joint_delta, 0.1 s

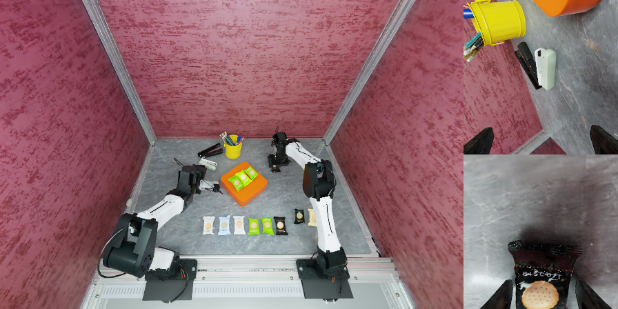R joints 12 142 121 -54 1 5, 525 -193 15, 24 3 -97, 13 -99 0, 58. L joints -15 79 36 10 -3 98, 383 215 127, 82 -15 -55, -50 27 -82, 91. Camera -131 74 893, 64 -1 -77, -1 -100 1

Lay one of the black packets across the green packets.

R500500500500500499501 L500500500500500500501
